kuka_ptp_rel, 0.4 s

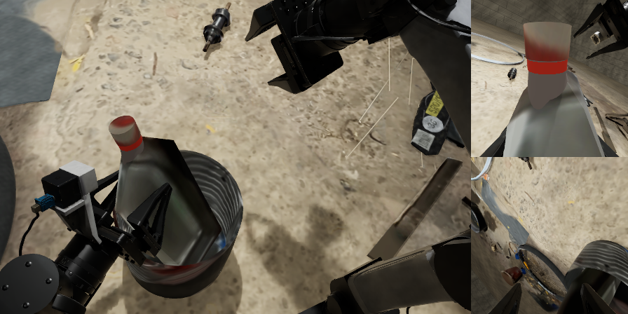R joints 2 82 100 -77 -11 78, 322 -264 318, 49 22 -84, -82 -23 -53, 62. L joints -59 96 32 67 -6 -22, 249 -67 216, 60 -80 5, -75 -54 38, 72. Camera 0 -9 717, 42 -32 -85, -41 -90 14

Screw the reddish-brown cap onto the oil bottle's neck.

R: GRIP(62.0)
L: PTP_REL {A1 0.38, A2 -0.12, A3 -0.01, A4 -0.02, A5 0.40, A6 0.07}
L: GRIP(30.5)
